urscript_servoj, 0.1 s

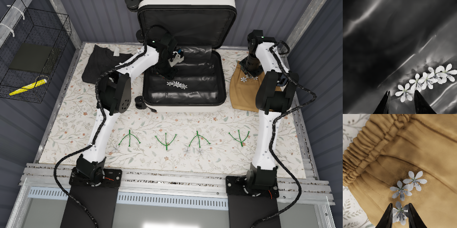R joints -1 143 129 -66 10 51, 525 -345 53, 17 -18 -97, -79 -61 -3, 21. L joints -27 141 126 -59 7 10, 477 42 63, 20 -23 -95, -62 -79 7, 33. Camera -144 1 862, 47 2 -88, 6 -100 0
servoj([-0.0130, 2.5023, 2.2573, -1.1535, 0.1817, 0.8854]) # right
rq_move(196) # right
servoj([-0.4683, 2.4609, 2.1958, -1.0250, 0.1199, 0.1697]) # left
rq_move(164) # left

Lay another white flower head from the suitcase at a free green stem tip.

rq_move(205) # right
servoj([-0.4739, 2.4341, 2.1453, -1.0269, 0.1201, 0.1638]) # left
rq_move(163) # left
